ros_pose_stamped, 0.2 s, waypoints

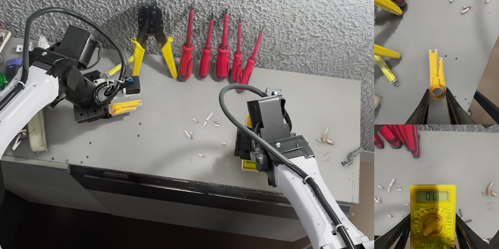R 396 -157 62, 40 3 -92, 8 -100 0, 73. L 406 190 61, 9 -31 -95, -94 -35 2, 28. Camera 76 -56 1023, 32 6 -94, 19 -98 0
right_pose: {position: {x: 0.3960, y: -0.1566, z: 0.0622}, orientation: {x: -0.978, y: -0.037, z: -0.204, w: 0.009}}
right_gripper: {position: 0.0727}
left_pose: {position: {x: 0.4064, y: 0.1899, z: 0.0608}, orientation: {x: 0.811, y: -0.561, z: 0.127, w: 0.102}}
left_gripper: {position: 0.0277}

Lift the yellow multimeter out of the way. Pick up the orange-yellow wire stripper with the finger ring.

right_pose: {position: {x: 0.3964, y: -0.1574, z: 0.0619}, orientation: {x: -0.978, y: -0.034, z: -0.204, w: 0.006}}
right_gripper: {position: 0.0318}
left_pose: {position: {x: 0.4071, y: 0.1889, z: 0.0607}, orientation: {x: 0.810, y: -0.563, z: 0.129, w: 0.103}}
left_gripper: {position: 0.0000}
